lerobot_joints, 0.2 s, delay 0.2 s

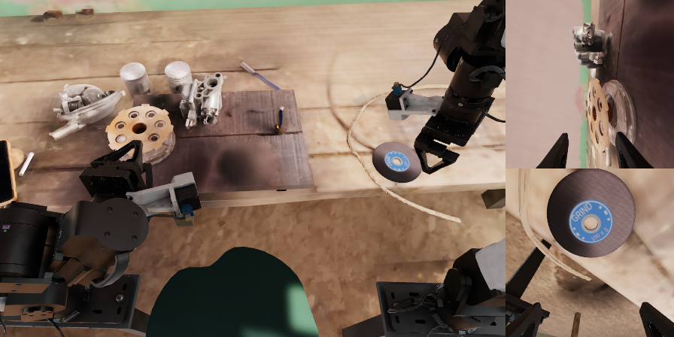R joints 1 95 68 -71 8 -49, 258 -330 88, -12 -13 -98, 77 -64 -1, 94. L joints -80 34 14 -22 -70 46, 184 190 154, 97 -8 -22, -23 -6 -97, 46. Camera -85 6 559, 53 1 -85, 3 -100 0
{"right_j1.pos": 0.6, "right_j2.pos": 94.7, "right_j3.pos": 68.4, "right_j4.pos": -71.1, "right_j5.pos": 7.8, "right_j6.pos": -49.1, "right_grip.pos": 99, "left_j1.pos": -79.9, "left_j2.pos": 34.3, "left_j3.pos": 14.4, "left_j4.pos": -21.6, "left_j5.pos": -70.3, "left_j6.pos": 45.7, "left_grip.pos": 49}

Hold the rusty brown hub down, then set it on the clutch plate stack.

{"right_j1.pos": 0.6, "right_j2.pos": 94.7, "right_j3.pos": 68.4, "right_j4.pos": -71.1, "right_j5.pos": 7.8, "right_j6.pos": -49.1, "right_grip.pos": 100, "left_j1.pos": -83.1, "left_j2.pos": 34.6, "left_j3.pos": 27.8, "left_j4.pos": -48.4, "left_j5.pos": -63.0, "left_j6.pos": 38.0, "left_grip.pos": 49}
